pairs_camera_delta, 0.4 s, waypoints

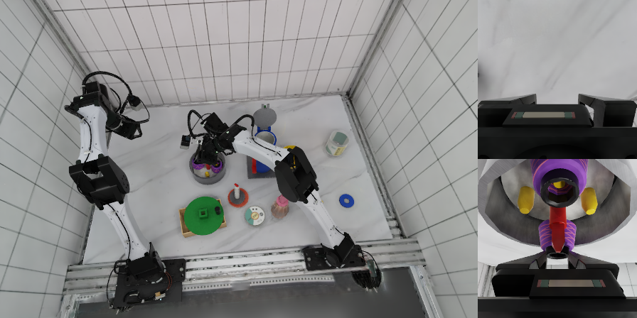R -162 -1 983, -67 37 65, -1 86 -51, 29. L -399 -104 957, 17 20 96, -90 -37 24, 56. Camera 933, -2 -50 -86

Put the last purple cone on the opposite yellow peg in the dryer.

R: position x=+2 y=+7 z=+15 rotation rx=+0.4 ry=+0.5 rz=+0.3 grip=-7 | L: position x=+0 y=+0 z=+0 rotation rx=+0.0 ry=+0.0 rz=+0.1
